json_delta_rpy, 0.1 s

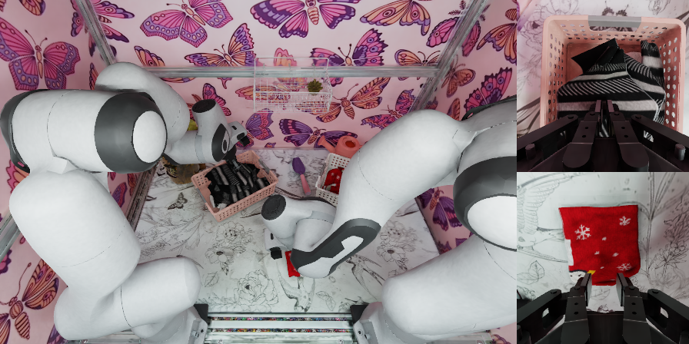R 202 -101 62, 2 -40 -92, 100 6 -1, 30. L 515 158 131, 13 -19 -97, -82 -57 0, 5. Camera -136 61 890, 64 1 -77, 1 -100 0

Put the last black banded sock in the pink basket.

{"right": {"position": {"x": 0.2, "y": -0.4, "z": -2.2}}, "left": {"position": {"x": 0.0, "y": -0.4, "z": -0.9}, "grip": 0.00}}
